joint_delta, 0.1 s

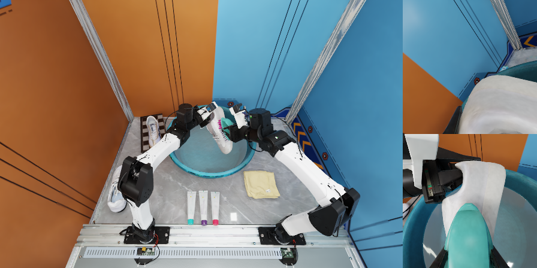R joints 29 84 87 -32 -11 6, 374 -58 320, 65 58 -49, 57 -80 -19, 45. L joints -26 103 88 13 17 36, 497 14 327, 73 -68 -9, -59 -57 -57, 16. Camera -124 57 882, 64 1 -77, 1 -100 0

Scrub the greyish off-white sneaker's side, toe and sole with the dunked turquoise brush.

R488604630440489494490 L501502503498498500484
